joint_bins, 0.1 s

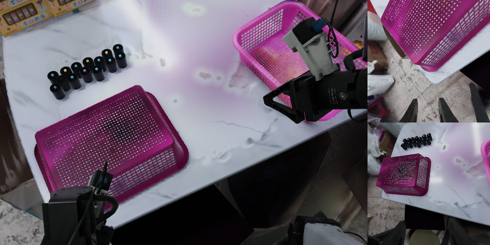R joints -38 67 83 -83 -41 -28, 238 -277 313, 64 32 -70, 10 -93 -35, 56. L joints -28 66 54 -48 -15 26, 271 134 173, 55 0 -84, -64 -63 -43, 29. Camera 67 31 818, 38 -24 -89, -54 -84 0

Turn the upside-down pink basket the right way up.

128 128 128 128 128 128 152 124 130 124 132 127 132 63
